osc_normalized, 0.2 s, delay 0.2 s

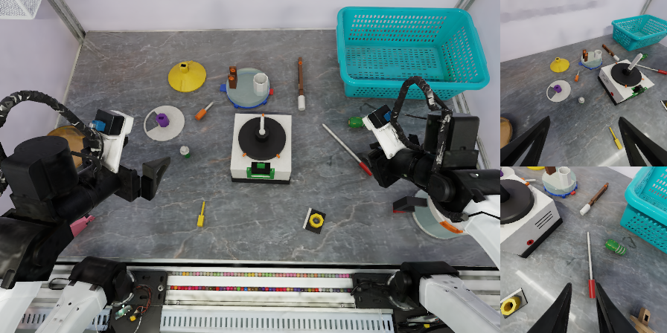R 279 -239 109, 58 35 -73, 56 -83 5, 31. L 235 218 204, 75 -36 -55, -44 -90 0, 95. Camera 5 -2 693, 38 3 -92, 1 -100 -3

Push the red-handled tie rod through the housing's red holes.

[-0.009, -0.094, -0.048, -0.030, 0.035, -0.012, 0.36, 0.000, 0.000, 0.000, 0.000, 0.000, 0.000, -1.00]
